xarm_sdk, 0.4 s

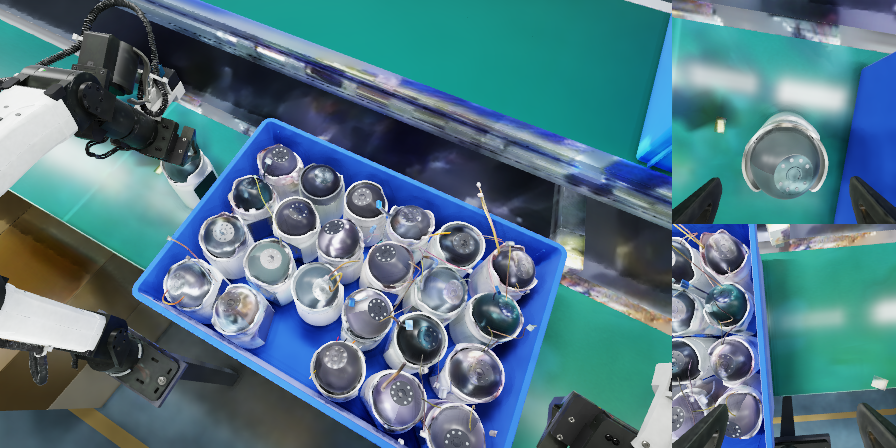R 226 -328 269, 46 -4 -89, -8 -100 0, 91. L 348 410 166, 38 6 -92, 16 -99 1, 92. Camera 117 -60 735, 37 20 -90, 48 -88 0
right.set_servo_cartesian([226.1, -327.9, 269.4, 179.9, -27.3, -4.4])
right.set_gripper_position(826)
left.set_servo_cartesian([347.8, 410.4, 166.3, 179.6, -22.8, 9.2])
left.set_gripper_position(834)

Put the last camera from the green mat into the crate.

right.set_servo_cartesian([225.8, -328.0, 269.3, 179.9, -27.3, -4.4])
right.set_gripper_position(824)
left.set_servo_cartesian([351.3, 411.6, 152.7, 179.9, -24.0, 9.1])
left.set_gripper_position(833)
